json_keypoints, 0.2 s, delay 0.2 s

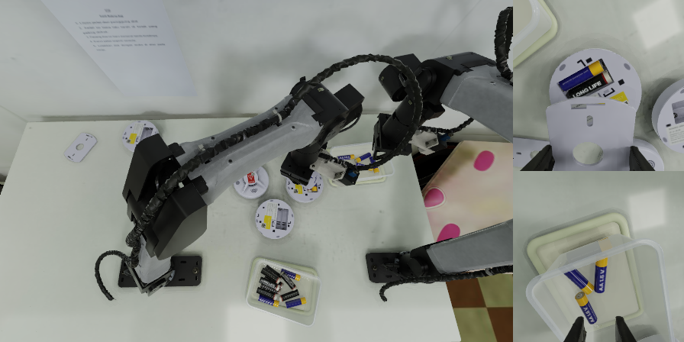R 278 -243 90, -12 -1 -99, -97 20 12, 24. L 227 -42 101, -7 -11 -99, -87 50 1, 59. Camera 43 73 624, 33 -1 -94, -2 -100 0
{"right": {"points": [293.1, -241.6, 209.0, 299.6, -247.1, 87.3, 256.7, -238.1, 92.6]}, "left": {"points": [235.2, -29.0, 220.1, 192.7, -21.9, 101.2, 261.6, -61.4, 100.8]}}

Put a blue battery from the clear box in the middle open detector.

{"right": {"points": [285.0, -240.6, 168.7, 292.3, -245.9, 47.0, 248.9, -238.6, 52.1]}, "left": {"points": [222.1, -49.5, 181.6, 181.4, -43.5, 62.8, 246.6, -81.1, 62.3]}}
